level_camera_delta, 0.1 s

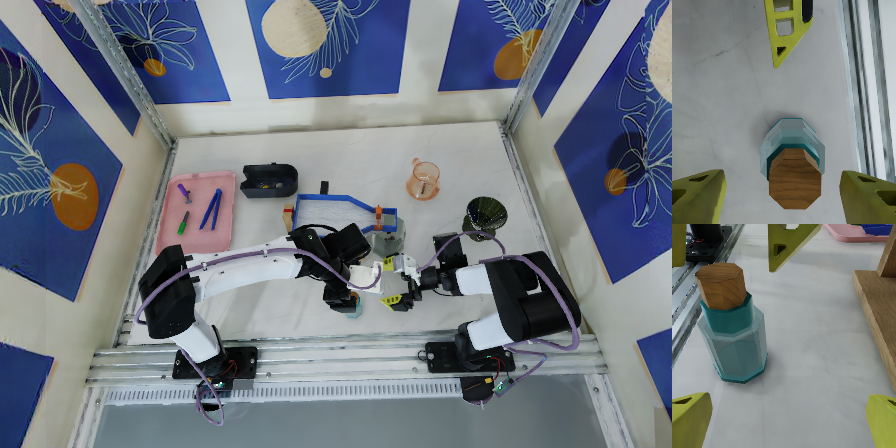R 73 878 349, -95 31 0, 0 0 100, 79. L -1 829 309, 35 93 -4, -14 1 -99, 57. Camera 935, -4 86 52, 100 5 0

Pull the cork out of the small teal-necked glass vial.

R500500500500500500501 L497514495499499503501
